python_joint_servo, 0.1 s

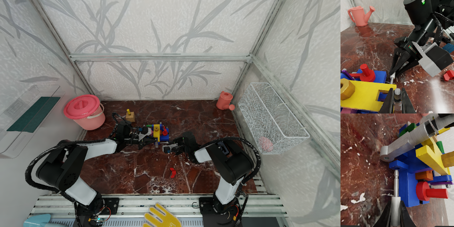R joints 27 105 33 39 -25 -71, 330 -53 31, 48 72 -50, 70 3 71, 12. L joints -21 99 43 20 56 30, 310 35 111, 12 -94 -32, -99 -13 0, 9. Camera -53 -57 797, 64 0 -77, 0 -100 0
right.servo_j([0.477, 1.832, 0.568, 0.673, -0.434, -1.239])
right.gripper.move(0.012)
left.servo_j([-0.374, 1.732, 0.758, 0.353, 0.984, 0.530])
left.gripper.move(0.009)

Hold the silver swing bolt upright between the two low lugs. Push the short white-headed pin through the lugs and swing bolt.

right.servo_j([0.485, 1.841, 0.574, 0.681, -0.425, -1.234])
right.gripper.move(0.000)
left.servo_j([-0.371, 1.742, 0.772, 0.345, 0.982, 0.535])
left.gripper.move(0.000)
